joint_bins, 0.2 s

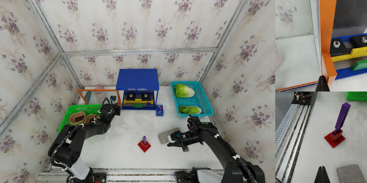R joints 1 73 44 -70 -54 -100, 154 -168 142, -9 82 -57, 99 10 -1, 0. L joints -18 100 44 35 -5 -1, 454 171 131, 92 -20 -35, -22 -98 -1, 0. Camera -60 -4 860, 66 2 -75, 0 -100 -3

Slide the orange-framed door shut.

128 128 128 128 128 128 0 113 134 136 125 113 124 0
